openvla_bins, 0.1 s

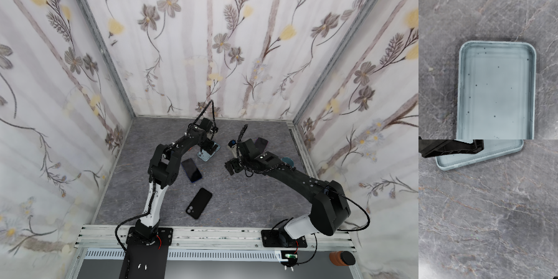R 127 118 873, -34 14 93, 83 -43 36, 95. L -10 43 1015, 22 30 93, 77 53 -36, 94. Camera 891, 4 -60 -80

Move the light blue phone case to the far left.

128 128 128 128 128 128 255 128 127 127 128 128 128 254
